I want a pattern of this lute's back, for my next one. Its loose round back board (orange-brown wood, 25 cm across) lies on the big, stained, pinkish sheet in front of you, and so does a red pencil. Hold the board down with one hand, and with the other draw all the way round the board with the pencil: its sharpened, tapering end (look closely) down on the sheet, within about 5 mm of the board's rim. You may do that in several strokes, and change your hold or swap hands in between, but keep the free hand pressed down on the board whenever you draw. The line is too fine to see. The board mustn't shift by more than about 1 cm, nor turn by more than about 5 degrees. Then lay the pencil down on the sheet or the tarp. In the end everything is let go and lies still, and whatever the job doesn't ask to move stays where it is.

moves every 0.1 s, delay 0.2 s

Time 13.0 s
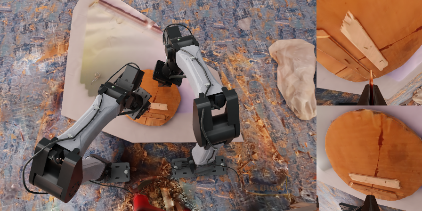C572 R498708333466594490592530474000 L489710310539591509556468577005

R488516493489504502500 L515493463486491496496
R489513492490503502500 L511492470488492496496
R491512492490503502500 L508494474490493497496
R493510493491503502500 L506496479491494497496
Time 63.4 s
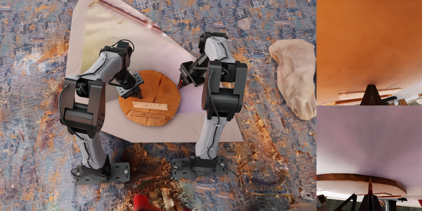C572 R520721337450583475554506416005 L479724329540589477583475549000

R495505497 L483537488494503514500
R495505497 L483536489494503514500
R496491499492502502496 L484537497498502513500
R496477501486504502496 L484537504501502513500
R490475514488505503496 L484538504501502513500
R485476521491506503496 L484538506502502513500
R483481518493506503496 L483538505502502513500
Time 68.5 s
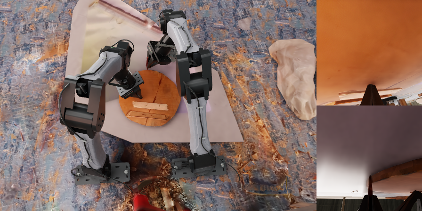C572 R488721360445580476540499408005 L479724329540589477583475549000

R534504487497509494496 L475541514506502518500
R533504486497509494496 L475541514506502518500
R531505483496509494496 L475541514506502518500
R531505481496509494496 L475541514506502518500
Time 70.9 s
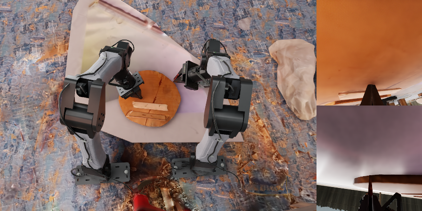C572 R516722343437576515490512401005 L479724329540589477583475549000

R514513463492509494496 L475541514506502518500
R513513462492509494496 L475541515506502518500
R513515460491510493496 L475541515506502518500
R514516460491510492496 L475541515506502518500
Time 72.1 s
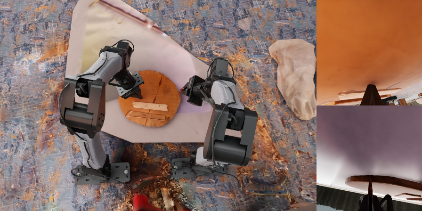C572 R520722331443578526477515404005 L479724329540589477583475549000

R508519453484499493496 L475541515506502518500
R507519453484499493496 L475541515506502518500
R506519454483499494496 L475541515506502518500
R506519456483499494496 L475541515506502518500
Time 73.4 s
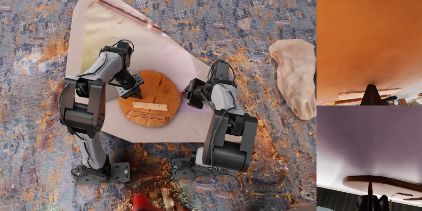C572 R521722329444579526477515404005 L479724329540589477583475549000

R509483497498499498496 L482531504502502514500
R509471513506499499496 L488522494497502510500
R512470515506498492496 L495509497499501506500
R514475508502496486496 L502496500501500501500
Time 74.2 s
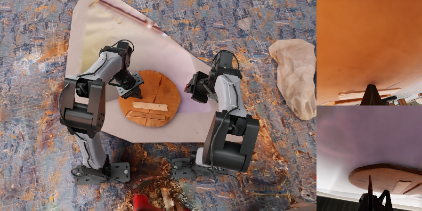C572 R525714329453587518479509403005 L479724329540589477583475549000

R520494492498494479496 L501465500502500501514
R523494491498494476496 L501468496501500501507
R527492491498493473496 L500467496501500501507
R529494490498493471496 L499466498
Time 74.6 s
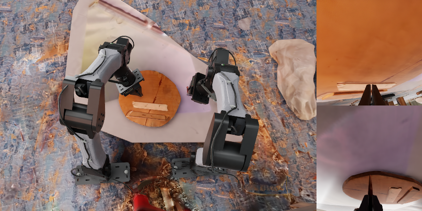C572 R528714327465593512484506401005 L479720330540588476583475549010

R531494489498492470496 L496467497503500501507
R532493489499492470496 L494468495503500501500
R533491490500492470496 L492471494503500501507
R533490491501492469496 L489472495503500501505
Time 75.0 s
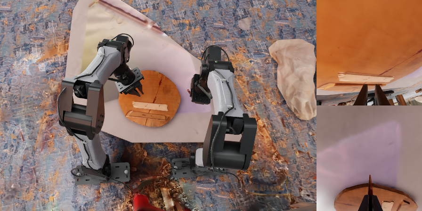C572 R534716323490599503493502400005 L479716329540588476583476550014

R533490491502492469496 L488474495503501502507
R534490490502491469496 L487475494503501502505
R535491488502492469496 L487476494503501502508
R535493486502492468496 L485476494504501502505
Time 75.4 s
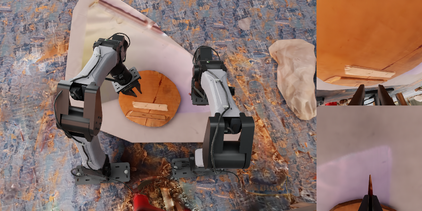C572 R539716321514599502502501400005 L476714328541588476583476550023

R534494487503491468496 L485477493503501503507
R534493490505491468496 L485479491503501503505
R533493495508491469496 L485480490502502503508
R532493500510491469496 L484481489502502503506
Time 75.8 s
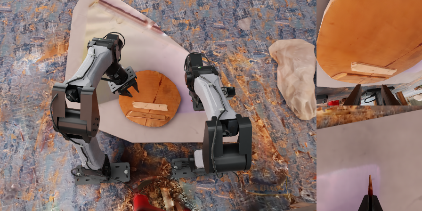C572 R545718315538592500511495401005 L473712328541588477583474550032

R530494502511490469496 L483483488501502503508
R527496505512490469496 L484483487501502503505
R522497507514489470496 L484484486501502503507
R518499510515489470496 L484484485500502504505
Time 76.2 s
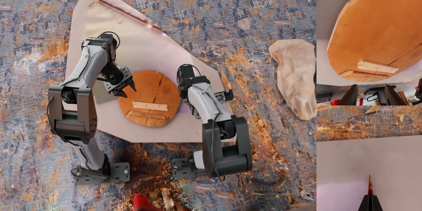C572 R550720312557582505519493402005 L469710328541588478583474550040

R515500512515490471496 L484484485500501504508
R513502513515490471496 L484485485500501503505
R512500513515494478496 L485485485500501503507
R510498512514497485496 L485485485500502503505
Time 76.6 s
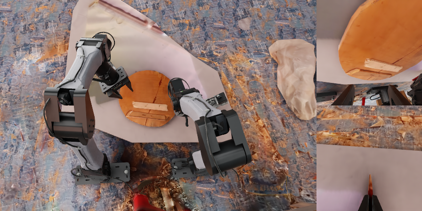C572 R552725312573566516530490405005 L466710327541589478583474550049

R508495512513500490496 L485485485500502503500
R507495509511500493496 L485485484500502503500
R507495506509500494496 L484484484500502503500
R506495504507500495496 L485484484500502504500
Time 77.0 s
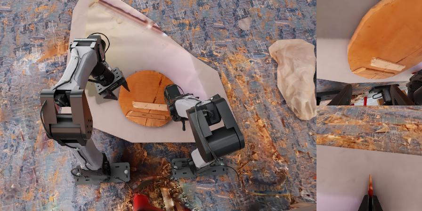C572 R553728314578558522532493405005 L462709326541588478582474550054

R505495502506500496522 L485484484500502504500
R505495501505500496522 L486485483499502503500
R505482501504500497527 L485485483499502503500
R505471500504500497511 L486486483499502503500
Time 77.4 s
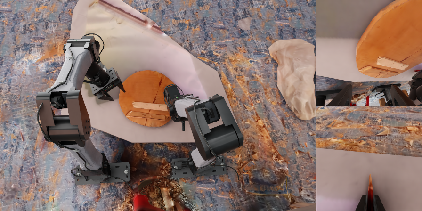C572 R553727315579557524532495405028 L457708325541589479583474550054

R505469500503500497506 L490486484499502503500
R505465500502500496519 L492486485499502503500
R504467501501500496519 L493486486499502503500
R505467500501500496509 L493486486499502503500
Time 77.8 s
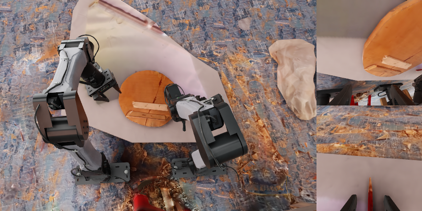C572 R553723315579557525532498405046 L455708324541589478583474550054

R505468500501500496500 L494486487499502503500
R505472499501500496500 L495486487499501503500
R505474499501500496500 L495486488499501503500
R505476499501500496500 L495486488500501503500
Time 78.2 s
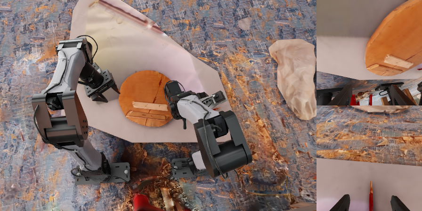C572 R553717315579557525532497405055 L454708323541589478583474549054

R504475500502500496500 L495486488500501503500
R504475501503500496500 L496486488500501503500
R504476501503500497500 L496486488499501503500
R504479501503500497500 L496487488499501503500
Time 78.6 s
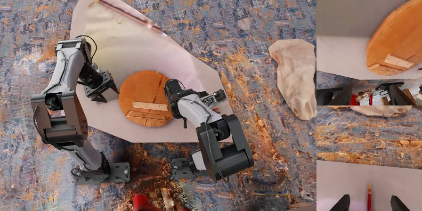C572 R553714314579556524532496405055 L453707323541589478583474549054

R504482501503500497500 L496487488499501503500
R504484501503500497500 L497489490
R504484502503500497500 L498493493
R503484502503500497500 L499498496
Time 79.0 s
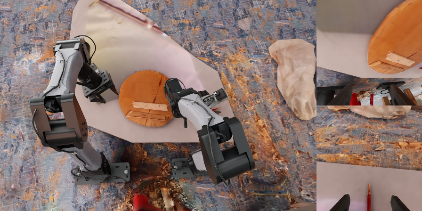C572 R553713314579556524532496405055 L452705321539589478584475549054

R503486502503500497500
R504490501502500497500
R503495500501500497500
R502497501
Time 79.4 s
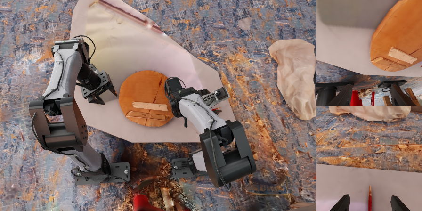C572 R554710315580555525532497405055 L452704320538590477584477549054

hold
hold
hold
hold
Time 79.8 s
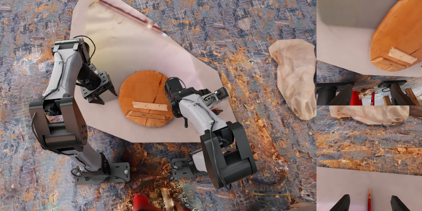C572 R554709315581553525532497405055 L452704320538590477584477549054

hold
hold
hold
hold
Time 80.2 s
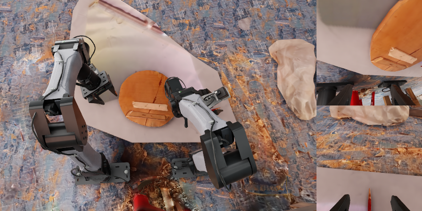C572 R554709315581553526532497405055 L452704320538590477584477549054

hold
hold
hold
hold
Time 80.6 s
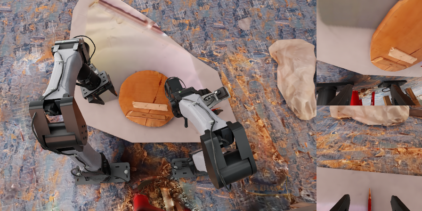C572 R554709315581553526532497405055 L452704320538590477584477549054

hold
hold
hold
hold
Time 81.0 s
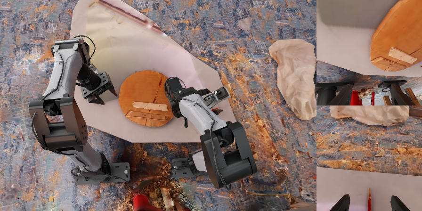C572 R554709315581553525532497405055 L452704320538590477584477549054

hold
hold
hold
hold
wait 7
done
